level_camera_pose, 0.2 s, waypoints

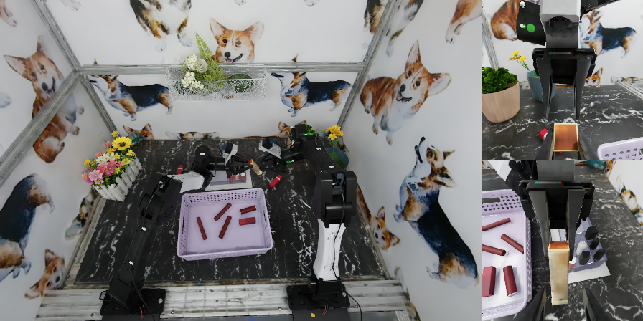R 88 718 576, -83 56 8, 8 -2 100, 37. L 35 714 576, 99 -8 -7, -7 0 -100, 21. Camera 889, 0 77 64, 100 0 0
R522680394417556508508498600037 L509678394599492493493500400021

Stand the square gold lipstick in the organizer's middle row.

R525676392416555506507500600037 L505678396600497498498500400008
